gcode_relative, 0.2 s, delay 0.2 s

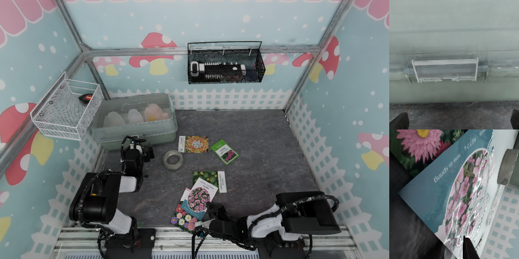R 125 -29 17, 71 44 -55, 43 34 84, 18. L 392 320 103, 94 16 -31, 16 -99 -2, 96. Camera -119 43 881, 63 0 -78, 0 -100 0

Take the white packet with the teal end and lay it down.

T1 G91 G1 X0.3 Y2.3 Z3.7 A0.5 B-4.0 C0.8 S17.8
